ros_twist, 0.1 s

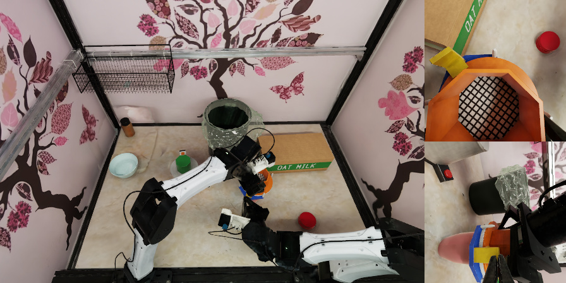R 212 -54 188, 96 18 -22, 25 -18 95, 0. L 303 -98 164, 19 -52 -83, -93 -37 2, 90. Camera -132 62 905, 65 0 -76, -2 -100 -1

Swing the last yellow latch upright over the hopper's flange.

right_twist: {linear: {x: -0.070, y: 0.035, z: 0.013}, angular: {x: -0.09, y: 0.04, z: 0.05}}
right_gripper: {position: 0.000}
left_twist: {linear: {x: -0.014, y: 0.026, z: 0.101}, angular: {x: 0.00, y: 0.01, z: 0.03}}
left_gripper: {position: 0.090}
